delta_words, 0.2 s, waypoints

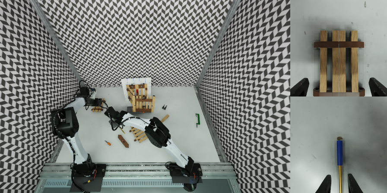R -239 831 433, -35 85 39, 74 0 67, 22. L -435 824 607, 1 86 51, 100 0 -3, 82. Camera 887, -1 77 63, 100 1 0

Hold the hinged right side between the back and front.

R tipaway 0 open 1 L down 4 near 1 tipnear 1 open 1
